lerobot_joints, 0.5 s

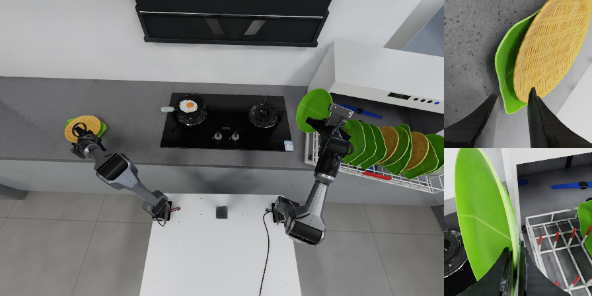R joints -21 56 -76 -2 54 10, 266 -397 289, 80 -35 -49, -44 -90 -8, 5. L joints 55 101 -71 -41 24 -54, 314 660 64, 60 46 -66, 38 56 73, 26. Camera -177 6 865, 48 0 -88, 1 -100 1
{"right_j1.pos": -21.1, "right_j2.pos": 56.1, "right_j3.pos": -76.1, "right_j4.pos": -1.8, "right_j5.pos": 54.0, "right_j6.pos": 9.7, "right_grip.pos": 5, "left_j1.pos": 55.2, "left_j2.pos": 101.1, "left_j3.pos": -71.0, "left_j4.pos": -41.2, "left_j5.pos": 23.8, "left_j6.pos": -54.0, "left_grip.pos": 26}

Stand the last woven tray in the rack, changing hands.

{"right_j1.pos": -29.5, "right_j2.pos": 58.6, "right_j3.pos": -78.9, "right_j4.pos": -16.8, "right_j5.pos": 51.5, "right_j6.pos": 5.0, "right_grip.pos": 0, "left_j1.pos": 56.5, "left_j2.pos": 101.5, "left_j3.pos": -70.8, "left_j4.pos": -44.4, "left_j5.pos": 23.1, "left_j6.pos": -52.3, "left_grip.pos": 26}
